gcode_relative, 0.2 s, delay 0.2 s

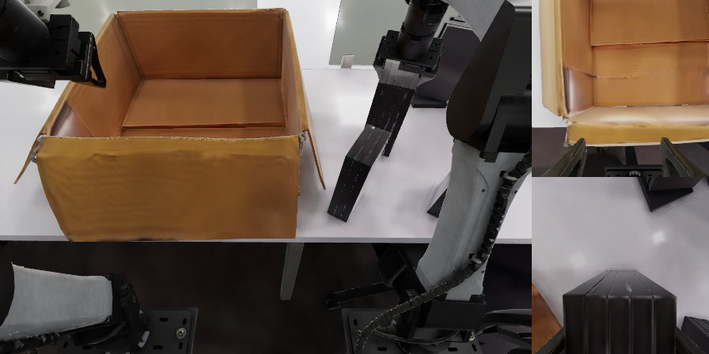R 469 -275 176, 30 -16 -94, -40 -92 3, 73. L 263 273 307, 45 0 -89, 0 -100 0, 68. Camera -91 9 555, 61 0 -79, 0 -100 0

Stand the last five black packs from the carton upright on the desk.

T1 G91 G1 X0.1 Y0.2 Z-0.6 A0.0 B0.0 C0.0 S32.3
T2 G91 G1 X0.0 Y0.0 Z0.0 A0.0 B0.0 C0.0 S68.5
